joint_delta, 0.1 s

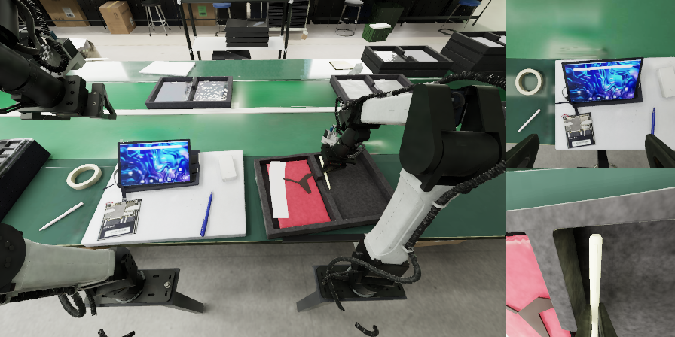R joints -5 107 70 -52 -12 -5, 334 -274 46, 3 21 -98, 1 -98 -21, 6. L joints 13 77 99 -83 5 11, 279 331 324, 49 2 -87, 3 -100 -1, 94. Camera -85 -16 588, 62 -1 -78, -2 -100 0

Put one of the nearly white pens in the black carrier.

R499525499511501499494
